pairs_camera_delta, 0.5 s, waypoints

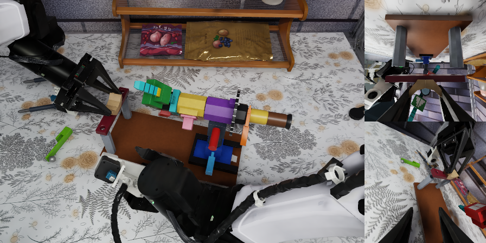R -91 80 565, -58 -33 74, 46 -89 -3, 50. L -149 -42 598, 80 51 31, 25 -76 59, 51. Camera 590, 1 -59 -81

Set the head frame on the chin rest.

R: position x=+1 y=+0 z=+0 rotation rx=+0.0 ry=+0.1 rz=-0.7 grip=-1 | L: position x=-2 y=-1 z=+6 rotation rx=+1.5 ry=+0.0 rz=-0.3 grip=-41
